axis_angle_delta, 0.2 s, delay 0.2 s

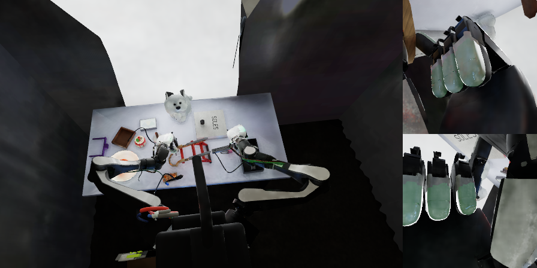R 343 -220 157, -3 32 -95, -99 -11 0, 20, tips 30 89 68, 35 45 74, 15 70 -3, 30 67 -19, 44 66 -31. L 402 100 65, 2 -50 -86, 99 13 -5, 11, tips 9 -91 84, 7 -54 87, 16 -80 19, 36 -79 13, 54 -79 7. Camera -182 -5 1281, 48 -3 -88, -9 -100 -1

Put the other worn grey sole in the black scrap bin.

right position: 0.2 -1.9 0.6; rotation: 0.18 -0.46 -0.87 0.7; gripper: 0.0; thumb: 0.0 0.0 0.0
left gripper: 0.0; thumb: 0.0 0.0 0.0
